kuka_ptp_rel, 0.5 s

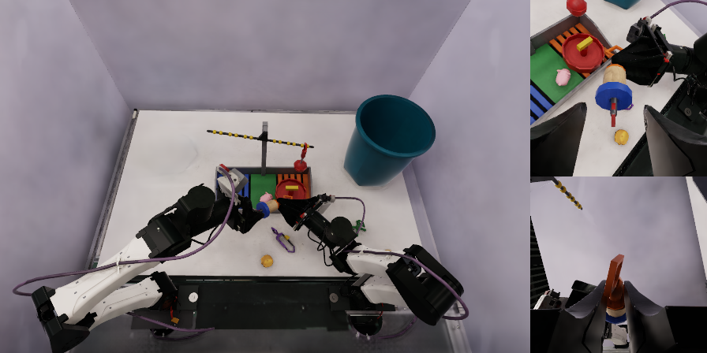R joints 38 75 10 68 -7 112, 241 -48 203, 70 71 6, -23 30 -93, 15. L joints -51 55 54 -18 4 -17, 195 35 271, 55 -76 -35, -71 -64 30, 58. Camera -116 20 987, 49 -2 -87, 0 -100 2

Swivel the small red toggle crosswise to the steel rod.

R: GRIP(0.0)
L: PTP_REL {A1 -0.28, A2 -0.29, A3 -0.02, A4 0.01, A5 -0.76, A6 -0.25}
L: GRIP(58.1)
